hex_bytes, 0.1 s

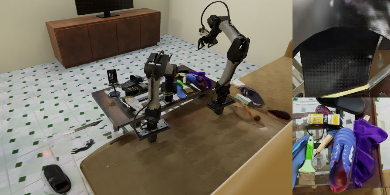R 422 509 1409, -25 87 43, 87 1 48, 93. L 157 771 1192, 6 92 39, 99 -1 -13, 71. Camera 826, 0 56 83, 100 1 0

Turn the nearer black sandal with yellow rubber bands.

8008008008008008000007FA8338088647F573B6C8
